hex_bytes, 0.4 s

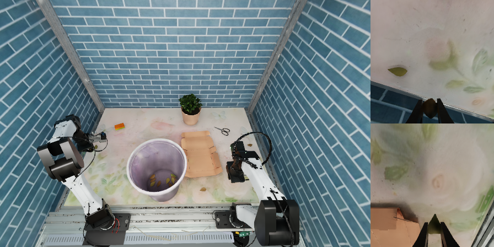R 253 811 314, -1 100 7, 8 7 -99, 15. L -541 812 473, 0 100 4, 47 3 -88, 17. Camera 883, 1 77 64, 100 -2 0

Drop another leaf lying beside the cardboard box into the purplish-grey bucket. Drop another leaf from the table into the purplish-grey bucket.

6077645279627B44AFFFF9FEA6753488E93071AFFF
